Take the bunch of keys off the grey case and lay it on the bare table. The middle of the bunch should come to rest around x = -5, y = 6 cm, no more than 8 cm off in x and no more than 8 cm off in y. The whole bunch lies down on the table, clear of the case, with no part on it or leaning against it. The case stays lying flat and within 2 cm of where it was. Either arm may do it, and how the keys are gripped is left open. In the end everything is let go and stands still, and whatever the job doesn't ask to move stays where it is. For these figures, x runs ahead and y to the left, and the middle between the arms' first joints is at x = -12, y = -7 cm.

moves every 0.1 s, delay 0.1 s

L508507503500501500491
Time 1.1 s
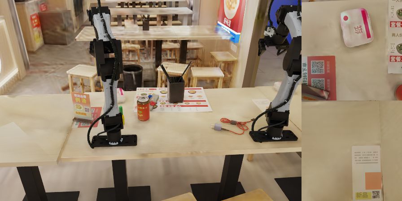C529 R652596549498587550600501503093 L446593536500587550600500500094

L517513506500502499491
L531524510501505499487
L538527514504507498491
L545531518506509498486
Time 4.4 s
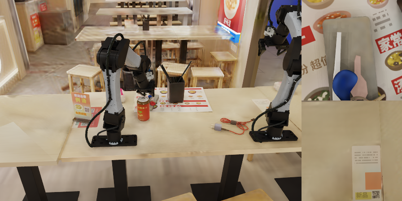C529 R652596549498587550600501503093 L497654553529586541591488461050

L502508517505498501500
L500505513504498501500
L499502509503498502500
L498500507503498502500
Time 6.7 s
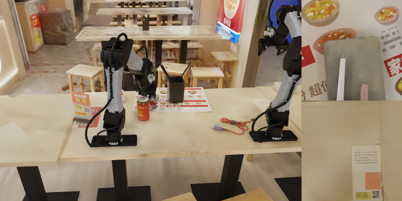C529 R652596549498587550600501503093 L498659559528584546592490462050

L501499501500500500460
L501499501500500500470
L500499501500499500478
L500499501500499500478
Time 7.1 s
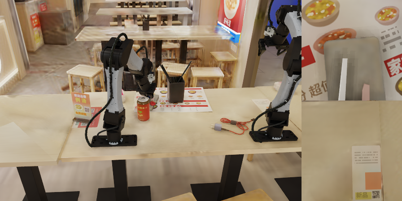C529 R652596549498587550600501503093 L498659559528584546592490462024

L500499501500499500478
L497489495
L494479489
L491460479500495500490
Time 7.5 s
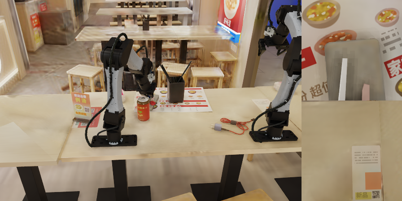C529 R652596549498587550600501503093 L498659559528584546592490462024

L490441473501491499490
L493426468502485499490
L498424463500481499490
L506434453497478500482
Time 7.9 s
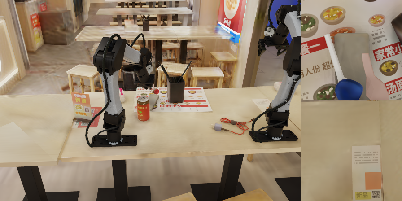C529 R652596549498587550600501503093 L497640553525582551595490469010

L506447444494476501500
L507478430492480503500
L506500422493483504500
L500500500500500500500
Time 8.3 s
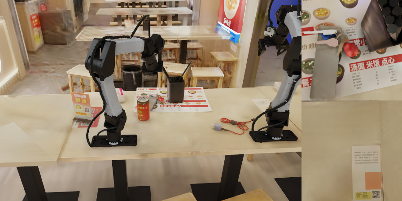C529 R652596549498587550600501503093 L507621537521581554597488481000

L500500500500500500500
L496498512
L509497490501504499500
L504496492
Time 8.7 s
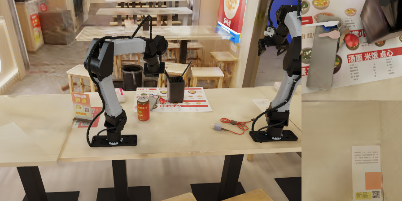C529 R652596549498587550600501503093 L508622535519582554598489483000

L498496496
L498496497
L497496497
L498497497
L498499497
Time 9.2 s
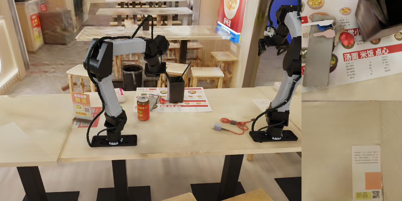C529 R652596549498587550600501503093 L509621534521582554597488481000

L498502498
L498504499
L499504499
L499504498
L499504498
